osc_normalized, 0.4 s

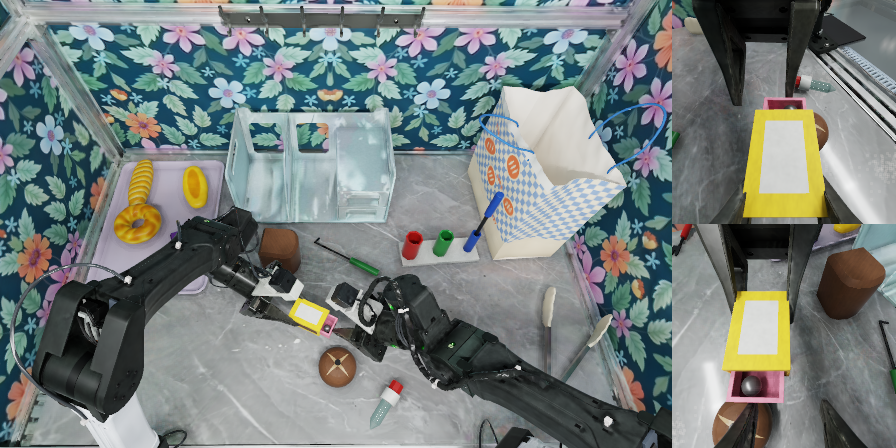R 236 -29 128, 33 71 -62, 91 -42 1, 47. L 254 60 130, -36 -80 -48, -91 41 -1, 43. Camera -5 -2 853, 53 -1 -85, 0 -100 1

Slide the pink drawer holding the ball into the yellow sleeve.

[0.022, 0.065, -0.006, 0.000, 0.000, 0.000, -0.01, 0.003, 0.002, -0.003, 0.005, -0.013, -0.004, 0.31]
